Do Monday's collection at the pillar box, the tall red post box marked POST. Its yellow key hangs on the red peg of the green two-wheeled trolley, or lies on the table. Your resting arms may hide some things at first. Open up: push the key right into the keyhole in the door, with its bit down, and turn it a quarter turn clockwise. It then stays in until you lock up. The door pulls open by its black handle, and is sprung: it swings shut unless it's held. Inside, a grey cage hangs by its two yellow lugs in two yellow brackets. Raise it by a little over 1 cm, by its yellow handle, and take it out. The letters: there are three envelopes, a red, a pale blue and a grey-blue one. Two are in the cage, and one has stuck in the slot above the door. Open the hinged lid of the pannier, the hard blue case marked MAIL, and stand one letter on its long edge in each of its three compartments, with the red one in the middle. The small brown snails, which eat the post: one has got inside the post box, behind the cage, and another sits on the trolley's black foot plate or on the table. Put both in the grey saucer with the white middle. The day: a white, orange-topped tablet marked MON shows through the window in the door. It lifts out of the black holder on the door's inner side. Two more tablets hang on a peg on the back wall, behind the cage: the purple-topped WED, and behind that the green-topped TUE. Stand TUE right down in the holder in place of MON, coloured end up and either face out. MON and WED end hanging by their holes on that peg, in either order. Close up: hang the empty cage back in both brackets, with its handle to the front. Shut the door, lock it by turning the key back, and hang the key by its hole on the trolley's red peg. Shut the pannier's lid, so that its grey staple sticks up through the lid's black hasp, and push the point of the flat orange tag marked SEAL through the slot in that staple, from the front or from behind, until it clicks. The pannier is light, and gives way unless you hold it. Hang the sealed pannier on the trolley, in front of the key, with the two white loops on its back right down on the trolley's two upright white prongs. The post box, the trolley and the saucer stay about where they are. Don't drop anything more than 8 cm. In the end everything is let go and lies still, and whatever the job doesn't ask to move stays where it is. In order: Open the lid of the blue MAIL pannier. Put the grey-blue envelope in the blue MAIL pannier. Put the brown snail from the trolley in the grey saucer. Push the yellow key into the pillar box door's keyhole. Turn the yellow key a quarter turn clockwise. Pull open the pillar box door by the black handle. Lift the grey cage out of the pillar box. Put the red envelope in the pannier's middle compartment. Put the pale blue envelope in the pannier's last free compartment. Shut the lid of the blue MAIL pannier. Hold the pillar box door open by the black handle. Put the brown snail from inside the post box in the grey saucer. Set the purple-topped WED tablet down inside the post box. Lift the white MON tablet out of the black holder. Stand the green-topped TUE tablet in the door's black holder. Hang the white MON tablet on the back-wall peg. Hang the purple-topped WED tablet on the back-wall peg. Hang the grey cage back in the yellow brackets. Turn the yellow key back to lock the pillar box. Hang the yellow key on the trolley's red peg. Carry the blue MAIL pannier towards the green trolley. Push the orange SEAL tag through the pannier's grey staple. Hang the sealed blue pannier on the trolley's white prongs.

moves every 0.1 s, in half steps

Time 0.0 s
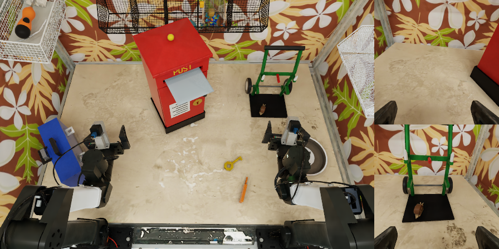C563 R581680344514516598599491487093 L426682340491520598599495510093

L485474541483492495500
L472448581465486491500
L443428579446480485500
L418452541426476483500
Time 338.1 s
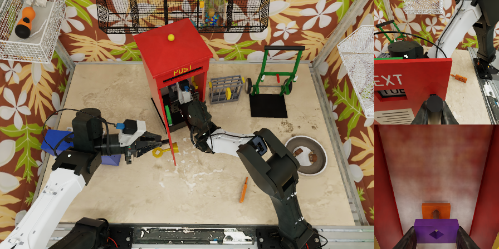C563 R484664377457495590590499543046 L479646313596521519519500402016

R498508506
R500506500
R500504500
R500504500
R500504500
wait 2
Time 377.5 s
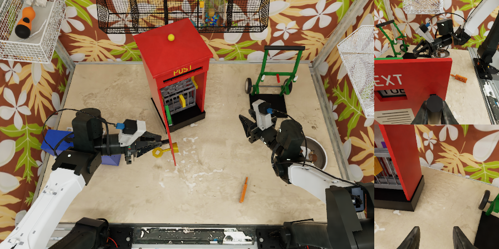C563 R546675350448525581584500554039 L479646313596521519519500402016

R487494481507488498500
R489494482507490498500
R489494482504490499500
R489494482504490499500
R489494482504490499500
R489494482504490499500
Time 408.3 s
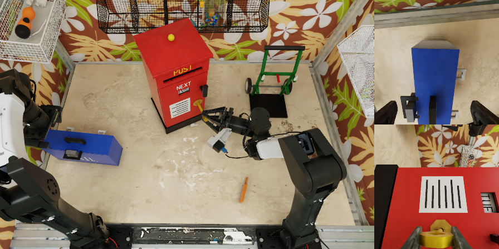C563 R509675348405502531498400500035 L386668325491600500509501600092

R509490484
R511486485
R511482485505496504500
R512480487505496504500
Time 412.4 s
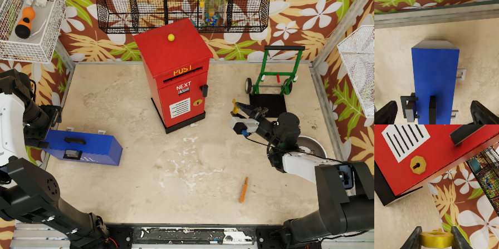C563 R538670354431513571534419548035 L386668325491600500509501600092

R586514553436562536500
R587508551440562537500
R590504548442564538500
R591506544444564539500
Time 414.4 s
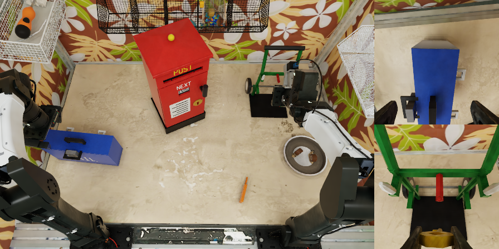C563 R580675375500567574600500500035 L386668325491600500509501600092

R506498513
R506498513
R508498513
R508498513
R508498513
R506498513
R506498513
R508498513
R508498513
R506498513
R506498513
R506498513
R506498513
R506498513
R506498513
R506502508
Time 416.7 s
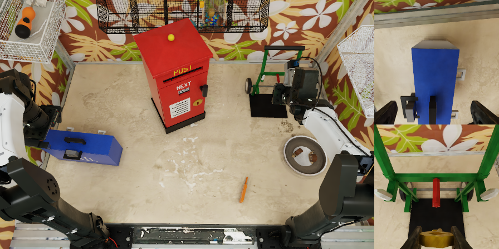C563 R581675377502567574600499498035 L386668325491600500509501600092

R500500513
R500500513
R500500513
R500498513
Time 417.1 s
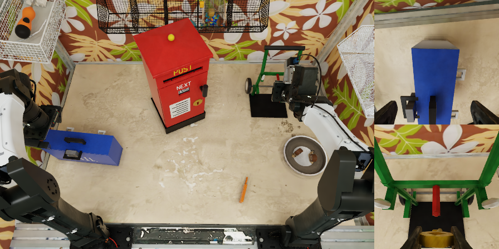C563 R581674379502567574600499498035 L386668325491600500509501600092

R500498513
R500500513502500501500
R500500513
R499502508
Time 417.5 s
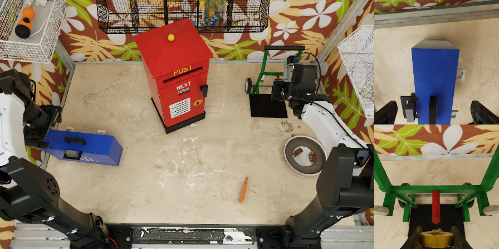C563 R581675381502567574600499498035 L386668325491600500509501600092

R500498506
R501496504
R501494504
R499494504
R498494506
R499494504
R498494506
R499496504
R499496504
R499496504
R499496504
R499496504
R499496504
R499496504
R499496504
R499498504
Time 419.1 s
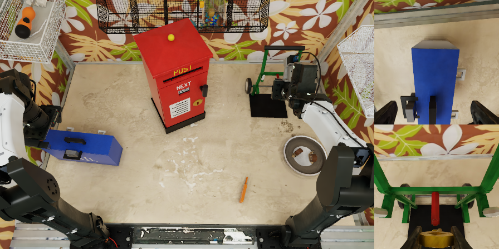C563 R582675381502567574600499498035 L386668325491600500509501600092

hold
hold
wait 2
R497500503
R498500508
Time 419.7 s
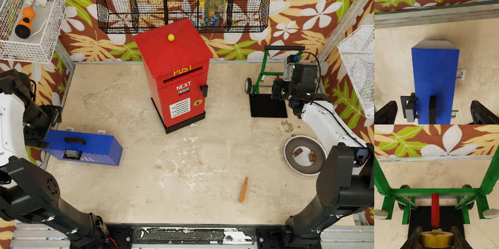C563 R582674382502566575600499498035 L386668325491600500509501600092

R498500512
R497500516
R496502511
R496502511
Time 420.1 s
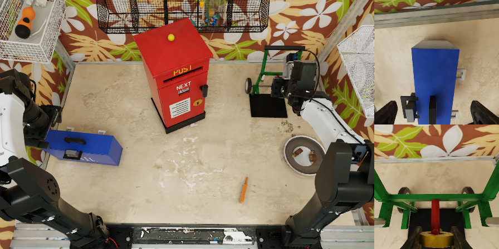C563 R582675384502567575600499498035 L386668325491600500509501600092

R497496516
R498496514
R498498512
R498498512
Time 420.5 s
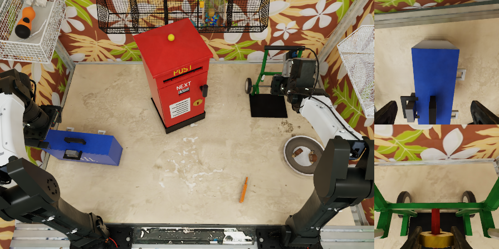C563 R582675387502566575600500498035 L386668325491600500509501600092

R497498510
R496498511
R500500500
R500500500
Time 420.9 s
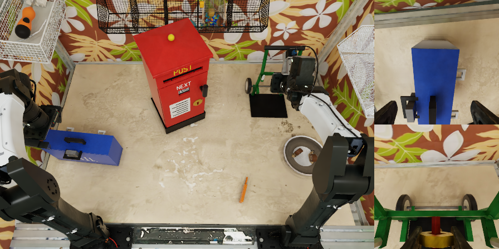C563 R582675389502566575600500498035 L386668325491600500509501600092

hold
hold
R501500496500500500518
R501500496500500500518
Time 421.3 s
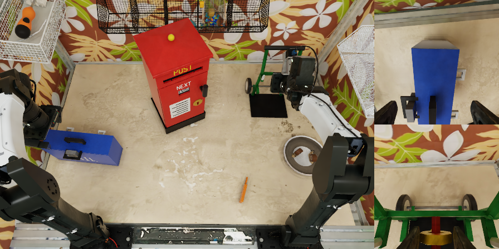C563 R582675389502566575600500498046 L386668325491600500509501600092

R499500497500500500512
hold
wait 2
L498522499
L498542499
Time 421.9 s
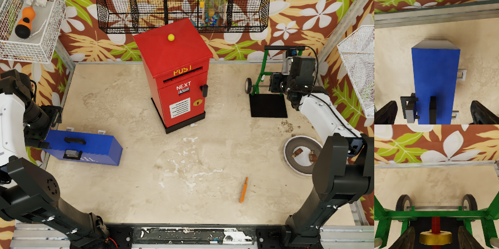C563 R582675389502566575600500498052 L386670325492600499509502600092

R500482475 L496554499
R498464453 L494548505
R488454425498502499500 L490538512508502502500
R479442407496502501500 L488536511510502503500
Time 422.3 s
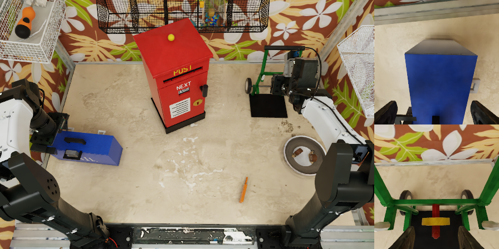C563 R582671383502565576600500497052 L387679324493600496509504599092

R455466383487510500500 L488534511510502503500
R432500363477518501500 L489536509508500502500
R415538345468522500500 L491520510508500502500
R423554339466526500500 L493508510508500502500
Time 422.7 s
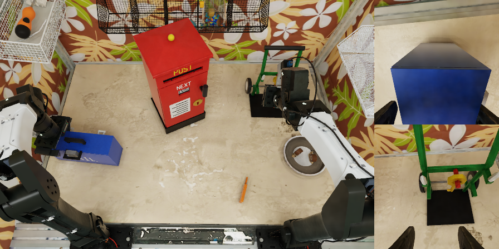C563 R569667365504570571600501494052 L386685324492600498510503599092

R440556338472532497489 L493500508506500502500
R451552337476534497489 L497498503
R455550337481534494493
R462550337485534493500
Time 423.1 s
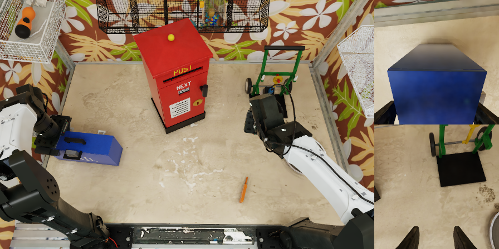C563 R554674341510577563599500485041 L385685325492600499510502600092

R473554336490534493500
R483556335494534492500
R493554336499532491500
R502552337502530492500
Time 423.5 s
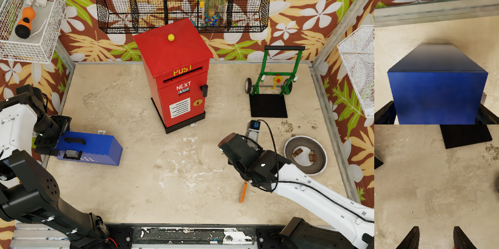C563 R543682316513579560598500478041 L385685325492600499510502600092

R511550340505526491500
R521550341507524492500
R534542360509522492500
R545534378511522491500
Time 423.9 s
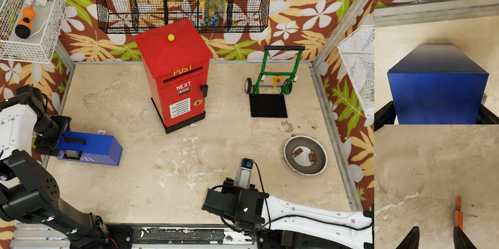C563 R537690291512579560597503477041 L385685325492600499510502600092

R552524410512520487500
R553516433512518487500
R553504466513516485500
R552496489511512485500
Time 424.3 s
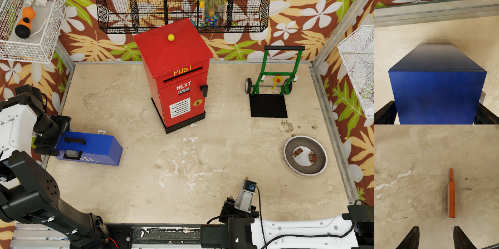C563 R537694279513578561595507471041 L385685325492600499510501600092

R549494503508508482500
R547492504507504479500
R544492506507500479500
R544492506505498477500
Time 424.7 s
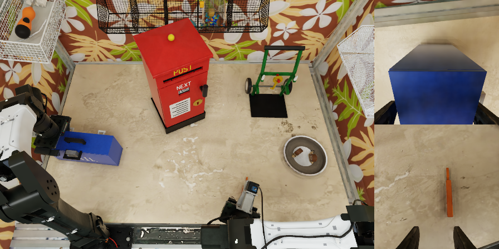C563 R538694279514578561594509467041 L385685325492600499510501600092

R544494506505498477500
R544494506505496477500
R544494506505496477500
R544494506505496477500
R542492505505498477500
R542492505505498477500
R538492506505498478500
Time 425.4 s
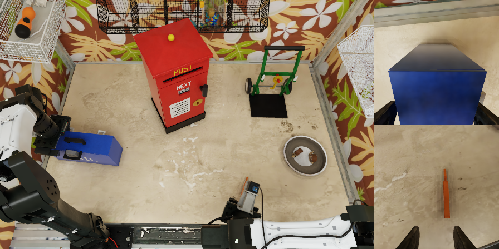C563 R539694279516578561594507467041 L385685325492600499510501600092

R534492505506496481500
R534492505505496483500
R532492506505496483500
R532492506505496483500
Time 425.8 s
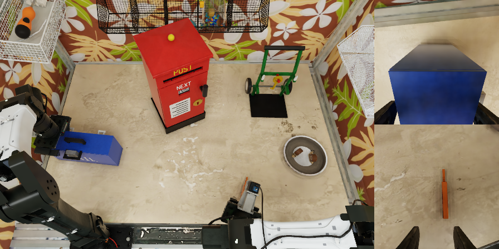C563 R540694279516577561594506467041 L385685325492600499510501600092

R530492505505496483500
R530492505505496483500
R530492505505496483500
R530492505505496483500
R530492505505496483500
R526492504505498485500
R520492502504498489500
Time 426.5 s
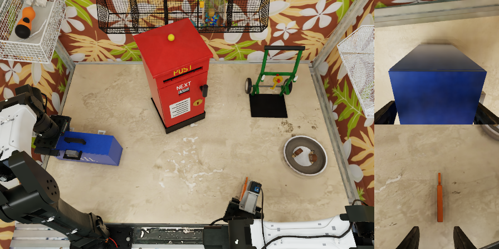C563 R542693279519576562595502468041 L385685325492600499510501600092

R512494502502498492500
R508496501
R506498502
R506498500
R506498502
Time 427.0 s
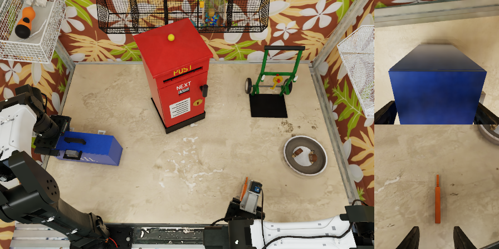C563 R543693280520575563595501469041 L385685325492600499510501600092

R506498500 L500500500500500500460
R506498500 L500500500500500500460
R506498500 L500500500500500500460
R504498499 L498500499500500500460
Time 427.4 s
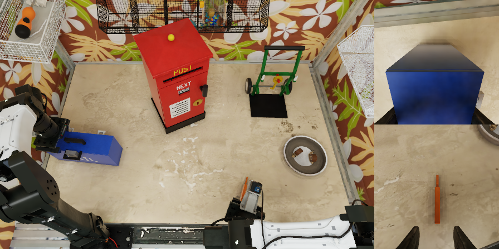C563 R543693280520575563595500469041 L385685325492600500510501600072

R504498501 L498500499500500500460
L498500499500500500460
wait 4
L500480500
L500460500
L508446501
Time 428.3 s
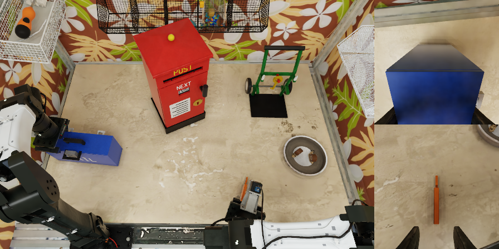C563 R543693280521575563595500469041 L385683325492600499509501600072

L518434504
L550448501
L577464495500502500490
L595472492
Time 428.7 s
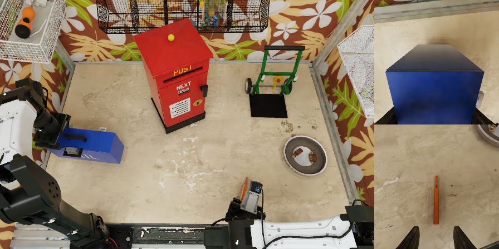C563 R543693280521575563595500469041 L391678326491600500511501599072

L600480488
L597486485500498500490
L594488488
L594488488
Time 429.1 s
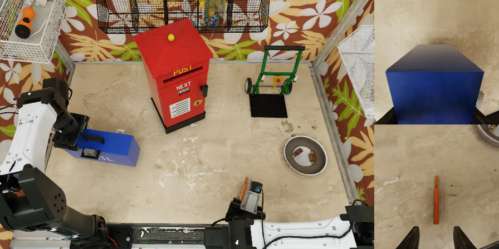C563 R543693280521575563595500469041 L406677324492600500515501599072

L593488490502494501490
L592488487502494501490
L592488487500494500490
L590488487500492500490
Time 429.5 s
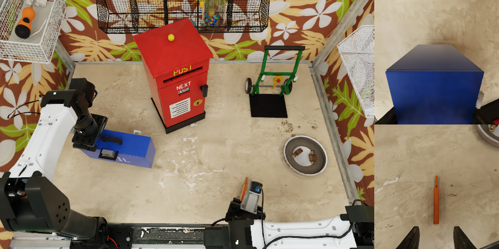C563 R543693280521575563595500469041 L421677324492600500517501599072

L588488486500492500490
L591488485500492500490
L591488485500492500490
L590488487502492501490
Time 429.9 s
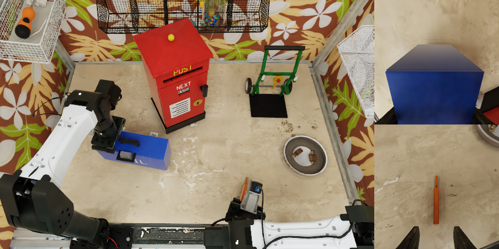C563 R543693280521575563595500469041 L436677322492600500517502598072

L590488489502492501490
L590488493502494501490
L591490498500494500490
L593496498500494500490
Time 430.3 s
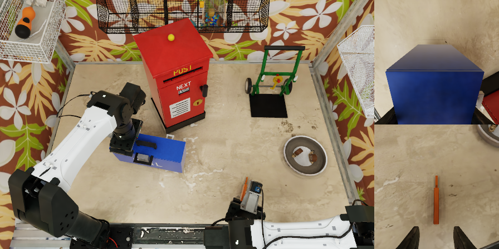C563 R543693280521575563595500469041 L450676321491600501519501598072

L587498498500492500490
L577498495500492500490
L558496497500492500490
L538502500500494500490
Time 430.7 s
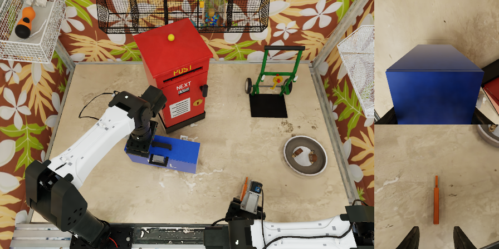C563 R543693280521575563595500469041 L461677320491600501518501598072

L525510500
L518518502
L518524502
L515528500
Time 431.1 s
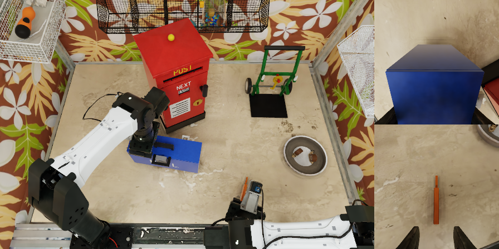C563 R543693280521575563595500469041 L462679320491600501516500599072

L513522500
L515518500
L514518502
L513522500
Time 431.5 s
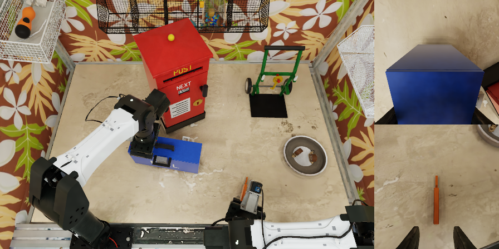C563 R543693280521575563595500469041 L462682320492600501516500599072

L511524497
L513520500
L513512500
L513508500
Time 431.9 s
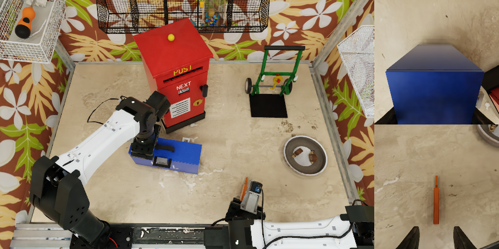C563 R543693280521575563595500469041 L462684320491600501516500599072

L513506500
L511506497
L511506497
L511506497
L511506497
L511504497
L509504497
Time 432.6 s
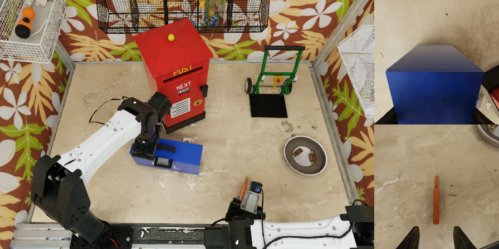C563 R543693280521575563595500469041 L463684320491600501516501599072

L506500500
L504500499
hold
hold
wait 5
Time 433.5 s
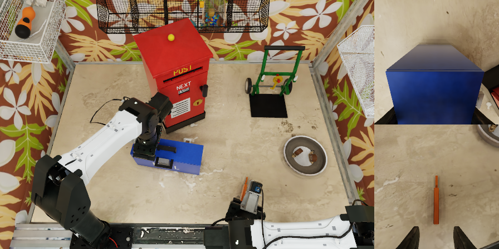C563 R543693280521575563595500469041 L463685320491600501516501599072

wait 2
R503518509
R507536519500502500500
R505548523
R493548521
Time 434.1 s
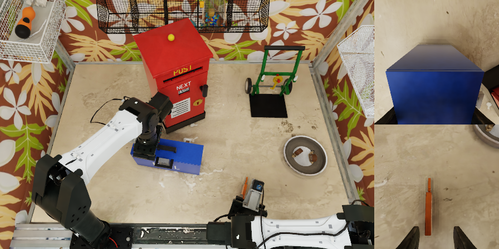C563 R547697282524574563595497468041 L463684320491600500516501599072

R482534515500498506500
R478530510500498506500
R479528506500498506500
R484532503
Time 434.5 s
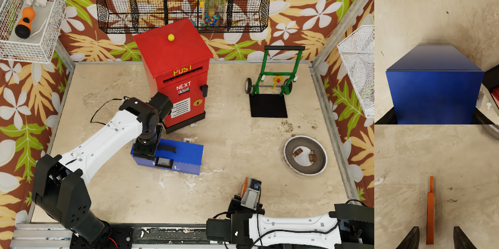C563 R546702283523575563595497469041 L463684320491600500516501599072

R487530502
R486526504
R486524504502500507500
R487524502
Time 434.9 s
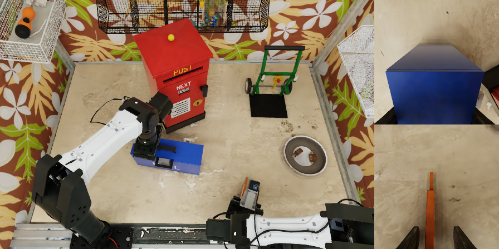C563 R546705283523575563595497469041 L463684320491600500516501599072

R489524503
R487520502
R489514503
R489508503
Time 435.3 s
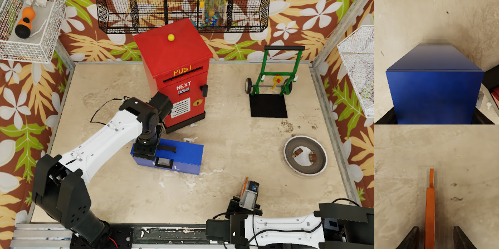C563 R546707283522575563595498469041 L463685320491600500516501599072

R489506503
R491504503
R491504501
R491504501
R493504502
R493504502
R493504502
R493504502
R493504502
